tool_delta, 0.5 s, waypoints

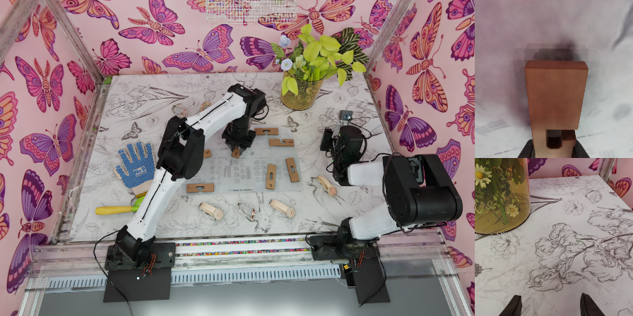R 342 742 521, 16 41 90, 99 -3 -16, 46. L 6 799 474, -6 99 -13, 93 1 -36, 27. Camera 825, 1 88 48, 100 -1 0

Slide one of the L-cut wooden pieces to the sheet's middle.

R500500500500500500499 L506532505510500584487
